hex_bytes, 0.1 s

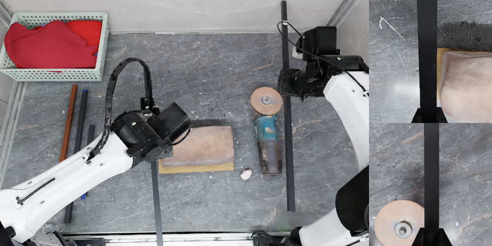R 300 636 367, 4 92 38, 99 0 -13, 14. L -86 650 195, -9 95 28, 99 5 13, 14. Camera 781, 0 93 37, 100 0 0

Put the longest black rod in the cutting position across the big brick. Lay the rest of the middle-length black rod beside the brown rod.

7186F77958248057CAFFF8A36ED8927F37FD80FFFF
